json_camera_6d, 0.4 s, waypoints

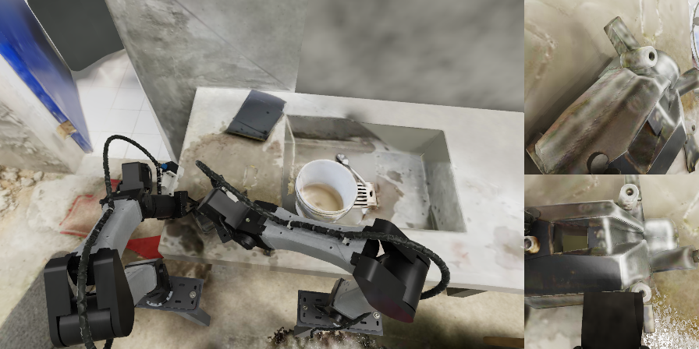R -80 111 811, -25 1 97, 88 -41 23, 33. L -185 84 859, 60 5 80, 80 -17 -58, 0. Camera 870, 2 -50 -87
{"right": {"position": [-0.080, 0.111, 0.811], "rotation": [-0.401, -0.911, -0.094, 0.882, -0.412, 0.227], "gripper": 0.033}, "left": {"position": [-0.185, 0.084, 0.859], "rotation": [-0.105, -0.984, 0.146, 0.795, -0.171, -0.582], "gripper": 0.000}}

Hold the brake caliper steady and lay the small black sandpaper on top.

{"right": {"position": [-0.100, 0.076, 0.820], "rotation": [-0.350, -0.925, -0.150, 0.899, -0.377, 0.225], "gripper": 0.027}, "left": {"position": [-0.194, 0.101, 0.872], "rotation": [-0.110, -0.974, 0.200, 0.834, -0.200, -0.515], "gripper": 0.000}}
